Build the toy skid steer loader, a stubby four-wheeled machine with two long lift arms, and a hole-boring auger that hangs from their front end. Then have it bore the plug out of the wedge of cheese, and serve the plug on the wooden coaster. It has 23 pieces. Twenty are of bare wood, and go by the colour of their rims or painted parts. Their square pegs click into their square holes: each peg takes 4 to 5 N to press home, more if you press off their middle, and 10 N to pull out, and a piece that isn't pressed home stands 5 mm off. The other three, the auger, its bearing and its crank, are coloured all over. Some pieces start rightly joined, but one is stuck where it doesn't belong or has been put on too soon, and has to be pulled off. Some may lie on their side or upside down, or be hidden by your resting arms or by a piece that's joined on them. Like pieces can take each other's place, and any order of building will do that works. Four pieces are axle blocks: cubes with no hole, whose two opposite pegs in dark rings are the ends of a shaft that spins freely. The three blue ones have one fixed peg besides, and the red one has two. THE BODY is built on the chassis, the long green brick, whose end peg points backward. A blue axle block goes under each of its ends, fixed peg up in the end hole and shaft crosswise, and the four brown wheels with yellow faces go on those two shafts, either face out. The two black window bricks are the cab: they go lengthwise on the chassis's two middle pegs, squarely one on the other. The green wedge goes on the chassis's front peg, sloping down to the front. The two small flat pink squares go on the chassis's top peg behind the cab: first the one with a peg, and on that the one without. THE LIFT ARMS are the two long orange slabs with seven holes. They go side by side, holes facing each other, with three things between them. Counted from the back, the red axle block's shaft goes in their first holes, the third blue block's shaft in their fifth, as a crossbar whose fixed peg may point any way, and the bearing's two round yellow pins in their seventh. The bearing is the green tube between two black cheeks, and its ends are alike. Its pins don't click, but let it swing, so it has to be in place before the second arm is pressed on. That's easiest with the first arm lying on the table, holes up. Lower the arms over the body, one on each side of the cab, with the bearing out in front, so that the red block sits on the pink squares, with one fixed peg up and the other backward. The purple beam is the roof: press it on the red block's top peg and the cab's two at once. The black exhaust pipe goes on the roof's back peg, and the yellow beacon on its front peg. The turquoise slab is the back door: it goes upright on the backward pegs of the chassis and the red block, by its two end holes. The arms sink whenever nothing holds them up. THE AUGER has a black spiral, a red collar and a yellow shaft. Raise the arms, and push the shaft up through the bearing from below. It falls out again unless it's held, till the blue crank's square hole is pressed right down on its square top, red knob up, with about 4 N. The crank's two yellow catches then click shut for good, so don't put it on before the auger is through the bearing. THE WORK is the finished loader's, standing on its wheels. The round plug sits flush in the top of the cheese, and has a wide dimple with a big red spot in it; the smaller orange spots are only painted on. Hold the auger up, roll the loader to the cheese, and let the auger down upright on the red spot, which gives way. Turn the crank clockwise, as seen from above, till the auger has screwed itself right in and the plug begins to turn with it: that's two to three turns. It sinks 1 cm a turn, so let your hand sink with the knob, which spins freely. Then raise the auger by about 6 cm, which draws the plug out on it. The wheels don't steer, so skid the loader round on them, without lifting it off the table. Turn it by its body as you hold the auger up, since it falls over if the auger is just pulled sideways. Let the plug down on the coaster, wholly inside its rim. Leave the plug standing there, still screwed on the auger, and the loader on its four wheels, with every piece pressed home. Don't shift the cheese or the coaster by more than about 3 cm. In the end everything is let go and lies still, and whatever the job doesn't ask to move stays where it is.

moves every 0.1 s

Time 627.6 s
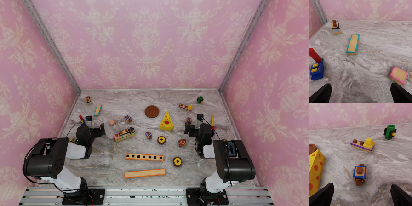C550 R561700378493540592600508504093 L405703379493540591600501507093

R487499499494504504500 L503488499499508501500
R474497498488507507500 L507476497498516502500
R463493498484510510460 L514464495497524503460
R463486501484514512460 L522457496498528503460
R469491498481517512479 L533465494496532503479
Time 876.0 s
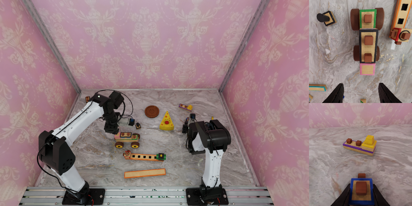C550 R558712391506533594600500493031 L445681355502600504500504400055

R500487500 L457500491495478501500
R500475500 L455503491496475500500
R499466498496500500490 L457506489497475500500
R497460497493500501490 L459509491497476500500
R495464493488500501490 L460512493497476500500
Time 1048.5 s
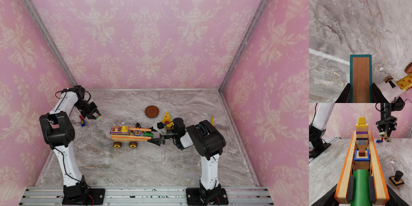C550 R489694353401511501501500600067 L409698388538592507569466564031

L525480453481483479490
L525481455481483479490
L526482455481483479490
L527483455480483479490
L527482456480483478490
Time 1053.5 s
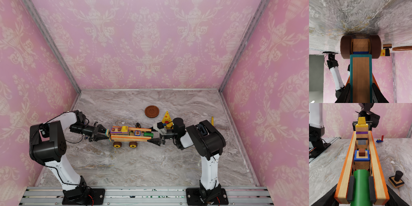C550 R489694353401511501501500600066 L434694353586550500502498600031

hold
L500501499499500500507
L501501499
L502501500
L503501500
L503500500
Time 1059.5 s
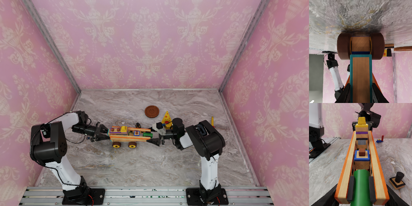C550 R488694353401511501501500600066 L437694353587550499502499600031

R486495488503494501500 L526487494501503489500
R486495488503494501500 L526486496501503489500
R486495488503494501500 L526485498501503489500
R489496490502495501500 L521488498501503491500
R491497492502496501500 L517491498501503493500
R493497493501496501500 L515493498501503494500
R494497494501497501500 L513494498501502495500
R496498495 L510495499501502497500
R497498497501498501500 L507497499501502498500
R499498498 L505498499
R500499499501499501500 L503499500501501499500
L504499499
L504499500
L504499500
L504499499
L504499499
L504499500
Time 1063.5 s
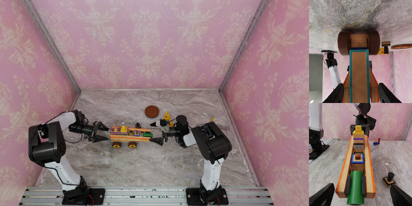C550 R494687355401510504504497600092 L433691353587550501500498600055

R528483489498497500500 L477495497
R526490486495496499500 L476494495498503500500
R525497487490499497500 L482488495505507503500
R526500490487504494500 L490483495511511506500
R529503493484508492460 L498479494516515508500
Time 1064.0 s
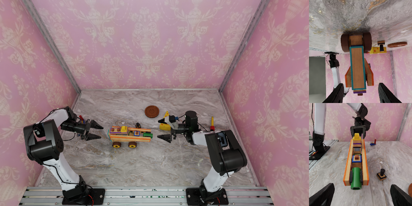C550 R505679355401512508508499600082 L424688354585552502503492600055

R531505496482510491460 L501475495520516509500
R534508501480513489478 L503471496522517509500
R535510504479515488500 L504471497523517510500
R537510504478516487500 L504472498523517510500
R538511502478516487500 L504474498523517510500
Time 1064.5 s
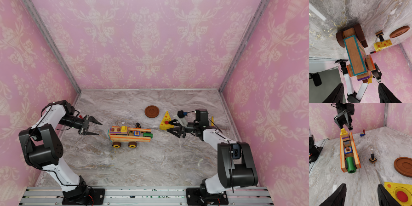C550 R520678359406526523528515595052 L424678354580560502523467591055

R538512502477516487500 L505474500523517510500
R538513501477516487500 L506474501523517510500
R538513500478516487500 L507473502524517510500
R538512500478516487500 L507473503524517510500
R538511501479516487500 L508474505525517510500
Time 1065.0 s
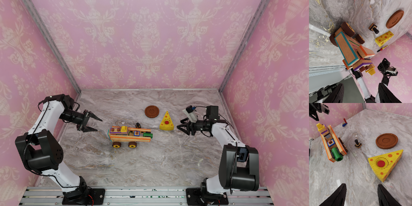C550 R536680363419547535552529580052 L426669356574568504543448574055

R538511502479516487500 L510474506525517511500
R539513502479517487500 L512475508526518511500
R539516502477517488500 L513475510526518511500
R540520502476518489500 L514476513527517511500
R540521502475518489500 L516478514527517511500
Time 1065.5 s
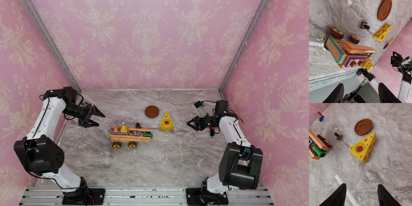C550 R552680366437566541573532561052 L432661357568573507562438548055

R540521502476519489500 L518479516528517511500
R539520502476519489500 L520479520529518511500
R540521502477520489500 L522482524529518511500
R540521502477520489500 L524484526529518511500
R540523502477520489500 L526489528529519511500
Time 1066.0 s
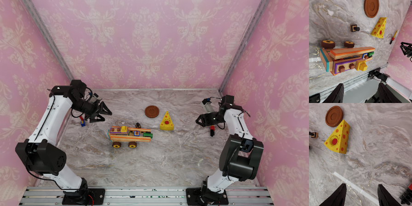C550 R566683370455581538587531538052 L440656360562577510575437520055

R540523503477520489500 L527493531528519511500
R540525502477520489500 L528500533527520512500
R540526501478520489500 L529506536526520512500
R539528500478521489500 L529513536525521512500
R538529499478521488500 L529515536524522512500
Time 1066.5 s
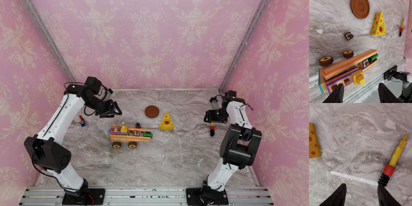C550 R583690374478594526597521508052 L452659365555583511583447484055

R536532499478521488500 L527517536524523511500
R534535498478521488500 L527518535524524511500
R527536495479519489500 L525522533523524511500
R520535493481517490500 L525523532522525511500
R513529492485514492500 L523526531521525511500
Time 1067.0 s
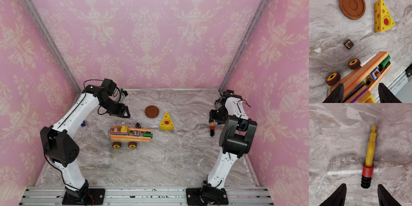C550 R594700376495599509598507483052 L461671370546588508580462453055

R508523493488511494500 L522528530520526511500
R505517494491508496500 L520529529520526510500
R502513495493505497500 L519530527519527510500
R499511495494503499500 L517531526519527509500
R497511496494502500500 L516534524518528510500
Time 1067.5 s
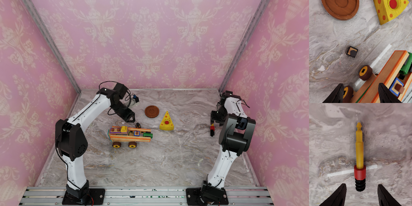C550 R597702375500600504597501475052 L466684374537593505564479427055

R496511496494501500500 L513524521515520507500
R496511496494501500500 L511525518513519507500
R496510495495500500500 L509525516512518506500
R497505497497500501500 L509526515511518506500
R498501498 L509522513509514505500
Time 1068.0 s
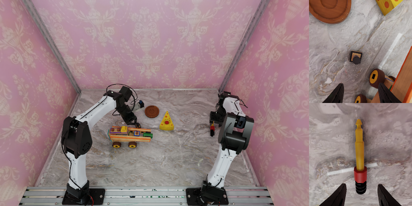C550 R596705374500600500597500474052 L468692376531595505548489413055

L509519513509512504500
L508516513508511503500
L508516512508510503500
L508517512507509503500
L508514511507508502500
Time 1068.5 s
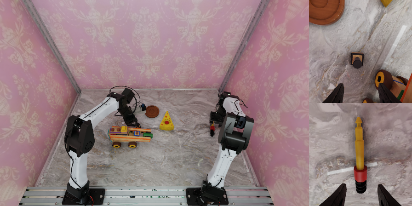C550 R596705374500600500597500474052 L468696376527596504539493408055

L508513511507507502500
L508514511507507502500
L508514511507507502500
L508513510506506501500
L508512509506505501500
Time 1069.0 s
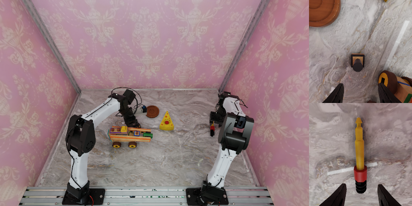C550 R596705374500600500597500474052 L468699377525597504533496406055

L508509510505504500500
L508508510505503500500
L508507510505503500500
L508506510505502500500
L507504509505502500500
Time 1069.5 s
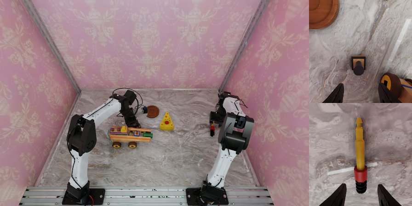C550 R596705374500600500597500474052 L469701378525597505531497405055

L505502507504501499500
L503500505
L500501502
hold
hold
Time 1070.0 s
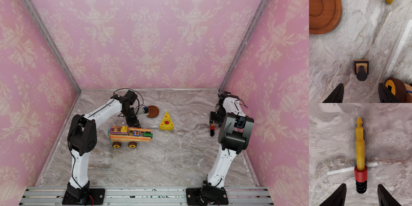C550 R596705374500600500597500474052 L470702379526596508530500405055

hold
L499498500
L499498500
L499498500
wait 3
L501502502
L503506504
L504515505
L504522505
L504521504
L503522502
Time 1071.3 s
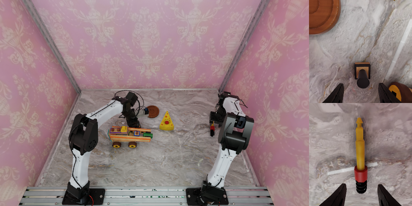C550 R596705374500600500597500474052 L471706380525596508530500405055

L504519503
L505518503
L505518502
L504515501
L504514501
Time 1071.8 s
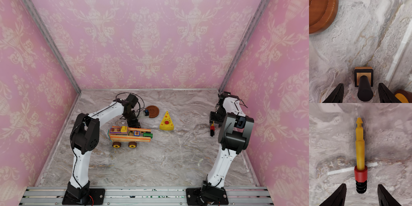C550 R596705374500600500597500474052 L471710380526596508530500405055

L505514501
L505515500
L504515499
L504512499
L504509499
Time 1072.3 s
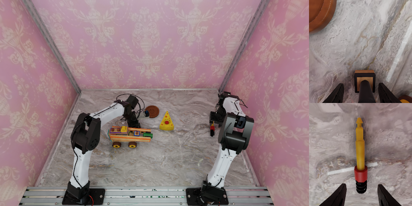C550 R596705374500600500597500474052 L471713381526596509530500405055

L504507499
L504507499
L504507498
L503507498
L502505498
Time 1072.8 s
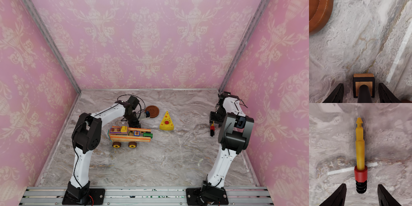C550 R596705374500600500597500474052 L472714380526596508530500404055

hold
hold
hold
hold
hold
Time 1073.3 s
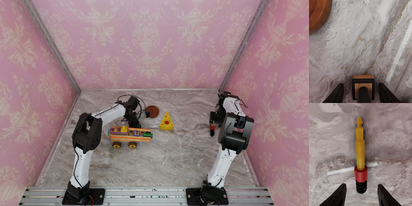C550 R596705374500600500597500474052 L472715380526596508530500405055

L500499500500500501466
L500499500500500501466
L500499500500500500482
L500499500500500500492
L500499500500500500492
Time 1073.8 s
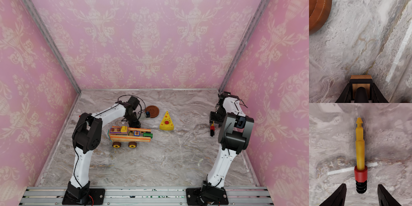C550 R596705374500600500597500474052 L472715380525596508530500405030

L500499501500500500491
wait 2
L500486505
L500472509
L499459509500502500490
L497454505500503500490
L492456496499505501490
